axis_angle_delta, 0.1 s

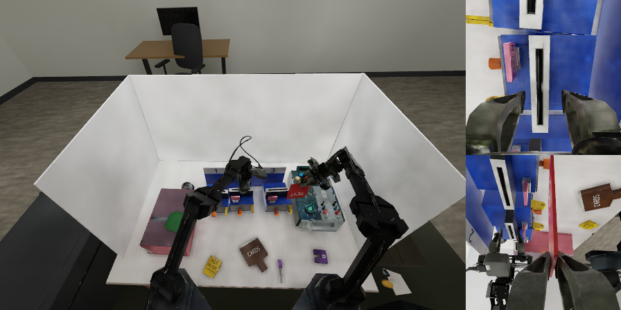R 400 -233 277, -10 63 -77, -99 -16 0, 3. L 476 28 132, 0 4 -100, 100 6 0, 44. Camera -123 36 1010, 69 4 -72, 3 -100 -3

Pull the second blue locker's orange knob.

right position: 0.0 0.0 0.0; rotation: -0.73 -0.65 0.22 0.1; gripper: 0.0
left position: -0.5 0.3 -1.2; rotation: 0.25 0.94 -0.22 2.1; gripper: 4.5
